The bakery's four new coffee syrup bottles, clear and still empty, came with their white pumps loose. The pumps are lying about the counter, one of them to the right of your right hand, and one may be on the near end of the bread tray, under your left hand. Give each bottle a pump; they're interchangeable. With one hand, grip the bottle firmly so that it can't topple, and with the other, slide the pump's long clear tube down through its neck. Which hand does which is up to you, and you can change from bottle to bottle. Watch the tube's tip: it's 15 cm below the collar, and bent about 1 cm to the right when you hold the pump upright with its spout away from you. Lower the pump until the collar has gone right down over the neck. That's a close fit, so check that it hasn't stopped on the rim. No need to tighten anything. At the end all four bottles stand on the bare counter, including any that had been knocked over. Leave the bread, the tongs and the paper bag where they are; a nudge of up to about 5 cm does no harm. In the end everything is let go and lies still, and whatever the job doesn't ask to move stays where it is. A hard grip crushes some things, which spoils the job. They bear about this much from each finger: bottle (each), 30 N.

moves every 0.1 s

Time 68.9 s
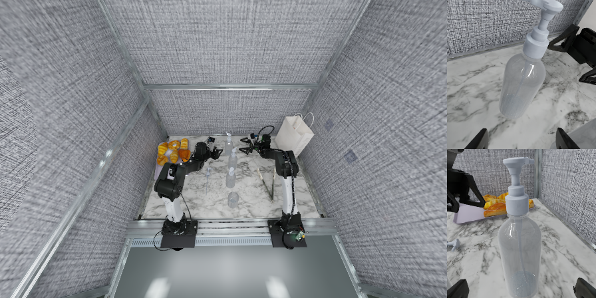C552 R529693414402509519519502598092 L491690397562537569579476443055

R508486458501493498500 L492493498491494507500
R506489454500493498500 L493491499491494507500
R504495456499493499500 L495488500493494506500
R503496455499493499500 L494489498492494507500
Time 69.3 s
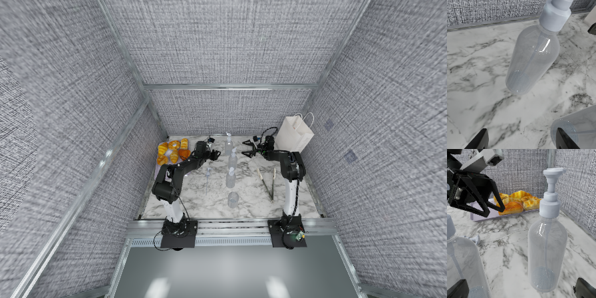C552 R532689403402510515515501599092 L488694394555552565583474451055

R502497453499493499500 L495491496491494507500
R501498455498493499500 L496490497492495506500
R500497453499493499500 L496491496491494507500
R498498451499493500500 L495492495490494507500
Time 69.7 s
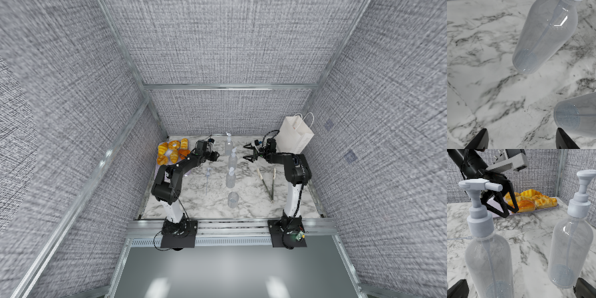C552 R533688392401512511512500599092 L485697390548566558587474459055

R498501454498493500500 L496491497492494506500
R496501452498493500500 L495493495490494507500
R496501450498492500500 L494496493489494507500
R496502452498493500500 L496496495490494507500
